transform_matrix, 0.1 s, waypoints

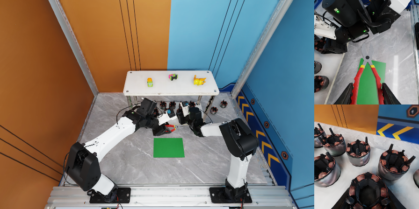R 476 -94 83, 82 37 -44, 41 -91 0, 50. L 275 8 213, 14 -74 -66, -98 -20 1, 46. Camera -133 65 874, 66 0 -76, 0 -100 0
right matrix: 0.398 0.408 0.822 0.476 0.177 -0.913 0.367 -0.094 0.900 0.000 -0.435 0.083; gripper: 0.050
left matrix: 0.138 -0.981 0.140 0.275 -0.647 -0.196 -0.737 0.008 0.750 0.011 -0.661 0.213; gripper: 0.046

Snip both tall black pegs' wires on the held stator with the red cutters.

right matrix: 0.403 0.400 0.823 0.477 0.178 -0.916 0.359 -0.096 0.898 0.002 -0.440 0.080; gripper: 0.008
left matrix: 0.140 -0.980 0.144 0.275 -0.647 -0.200 -0.736 0.008 0.750 0.010 -0.661 0.213; gripper: 0.045
